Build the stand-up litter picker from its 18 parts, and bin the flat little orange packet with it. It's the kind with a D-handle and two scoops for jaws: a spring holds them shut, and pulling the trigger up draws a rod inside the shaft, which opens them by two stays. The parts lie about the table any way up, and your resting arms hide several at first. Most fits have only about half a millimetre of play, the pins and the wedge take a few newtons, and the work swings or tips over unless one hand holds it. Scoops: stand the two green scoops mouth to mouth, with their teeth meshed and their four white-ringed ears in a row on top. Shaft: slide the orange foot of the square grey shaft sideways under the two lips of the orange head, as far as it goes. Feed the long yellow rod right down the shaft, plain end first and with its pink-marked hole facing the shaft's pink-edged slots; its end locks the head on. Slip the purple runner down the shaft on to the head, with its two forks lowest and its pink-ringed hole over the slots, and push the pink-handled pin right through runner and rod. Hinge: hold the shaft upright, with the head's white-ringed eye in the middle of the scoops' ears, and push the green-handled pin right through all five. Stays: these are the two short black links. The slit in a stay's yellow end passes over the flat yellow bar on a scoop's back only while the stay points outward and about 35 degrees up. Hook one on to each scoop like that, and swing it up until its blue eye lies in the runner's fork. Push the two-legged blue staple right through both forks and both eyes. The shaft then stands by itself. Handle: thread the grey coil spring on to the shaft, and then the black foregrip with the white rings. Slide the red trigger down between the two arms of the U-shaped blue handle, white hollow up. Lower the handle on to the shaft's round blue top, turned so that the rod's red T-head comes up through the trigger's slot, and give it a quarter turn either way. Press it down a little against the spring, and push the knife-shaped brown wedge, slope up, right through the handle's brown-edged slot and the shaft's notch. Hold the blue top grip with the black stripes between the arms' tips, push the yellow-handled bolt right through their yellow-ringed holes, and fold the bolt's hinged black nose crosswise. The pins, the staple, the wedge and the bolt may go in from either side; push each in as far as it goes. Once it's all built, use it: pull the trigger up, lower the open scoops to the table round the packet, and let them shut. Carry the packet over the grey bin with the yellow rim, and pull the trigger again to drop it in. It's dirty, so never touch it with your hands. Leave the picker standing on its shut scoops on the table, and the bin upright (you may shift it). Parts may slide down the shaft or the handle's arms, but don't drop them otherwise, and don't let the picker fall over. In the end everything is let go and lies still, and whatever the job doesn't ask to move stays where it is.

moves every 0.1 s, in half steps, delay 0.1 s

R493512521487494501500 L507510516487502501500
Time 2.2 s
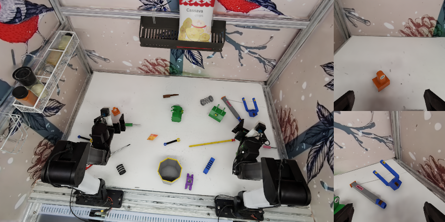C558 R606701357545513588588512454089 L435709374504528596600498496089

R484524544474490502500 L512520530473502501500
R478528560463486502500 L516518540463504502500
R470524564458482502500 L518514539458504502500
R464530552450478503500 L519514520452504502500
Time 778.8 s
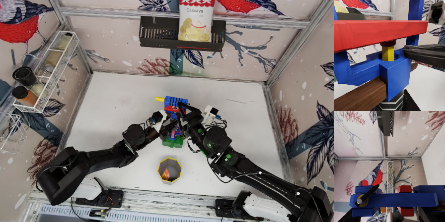C558 R514649344445498583499600502068 L511674351581498559559500419032

R542498437
R541506439 L500502500499500501525
R539512440494502494500 L501502501499500501525
R528514462494502494500 L501502501500500500522
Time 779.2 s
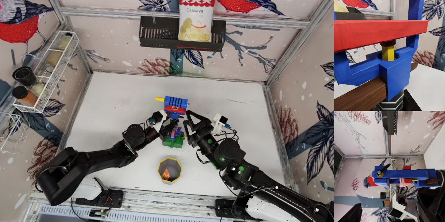C558 R521647334444496583497600503068 L511675351581499559559500419055

R516514482496502493500 L503496500
R507518496495502491500 L503492497
R501520499495502491500 L503492497
R501514499496500493500 L486494486
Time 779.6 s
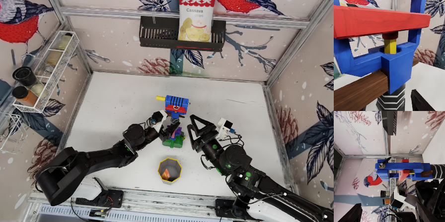C558 R523647332445497583498600502068 L511675352581500559559500419055

R500510497 L469496474
R500506497 L451498461
R500502497 L447498457
L456504459
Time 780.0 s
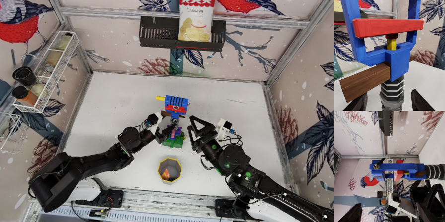C558 R523649332445500583500600500068 L504673348579496561561501420055

R500496497 L472516471496504504500
R500494497 L479526476493506507500
R501494499 L482528478493506507500
R501494499 L481530477493504507500
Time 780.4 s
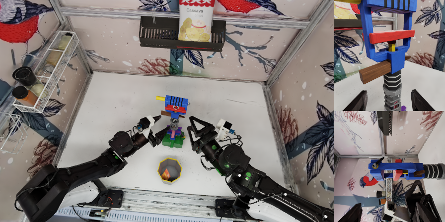C558 R523649332444500583501600500068 L499672344580495560560501420055

R501496499 L485526478494504506500
L486526480494504506500
L486524483494504506500
L486524483494504506500
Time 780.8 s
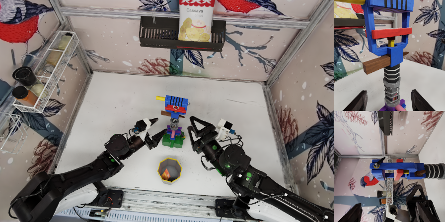C558 R523649331444500583500600500068 L497672342580495560560501420055

L486524483493504504500
L492524486493504504500
L497526489493504504500
L502526493493504504500
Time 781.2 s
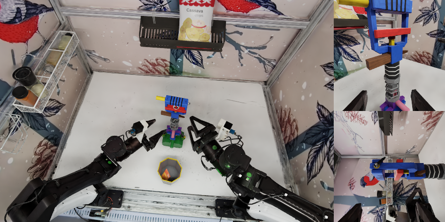C558 R523649331444500583500600501068 L495672341580495560560501420055

L502524493493504504500
L502524493493504504500
L503524494493504504500
L501520496494504503500
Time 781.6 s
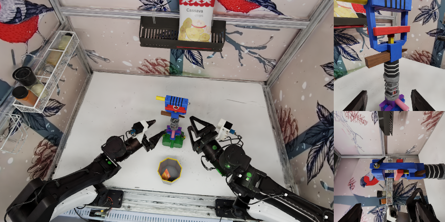C558 R523649331444500583501600501068 L495673340580497560560501420055

L500512497
L501506499
L501504499
hold
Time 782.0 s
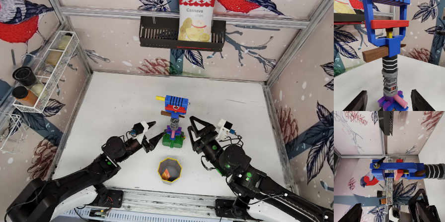C558 R523649331444500583501600501068 L495675340581498559559500419055

hold
hold
hold
hold
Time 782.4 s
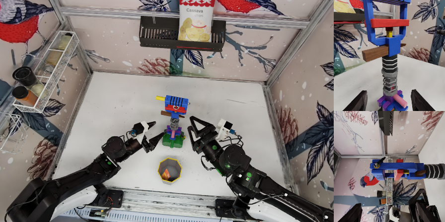C558 R523649331444500583501600501068 L495675340581498559559500419055

hold
hold
hold
hold
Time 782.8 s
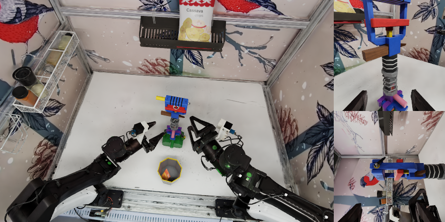C558 R523649331444500583501600501068 L495675340581498559559500419055

hold
hold
hold
hold
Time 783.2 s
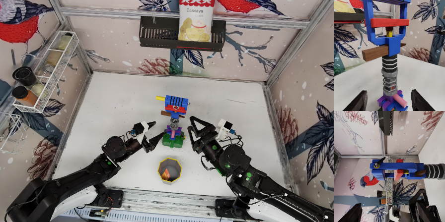C558 R523649331444500583501600501068 L495675340581498559559500419055

done
